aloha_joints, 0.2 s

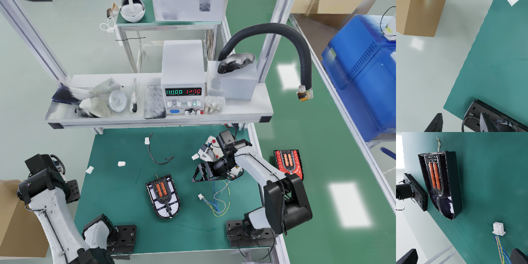R joints 19 82 50 -55 -45 1, 181 -89 119, -20 68 -70, 26 -66 -71, 94. L joints 35 52 56 -80 -12 14, 107 400 183, 7 32 -94, 40 -88 -27, 40. Camera -111 -50 945, 53 -3 -85, -5 -100 1
[0.614, 0.901, 0.973, -1.390, -0.217, 0.244, 0.42, 0.339, 1.427, 0.869, -0.954, -0.786, 0.013, 0.99]

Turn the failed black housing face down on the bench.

[0.614, 0.901, 0.973, -1.390, -0.217, 0.244, 0.42, 0.444, 1.543, 0.920, -0.824, -0.937, 0.118, 1.00]
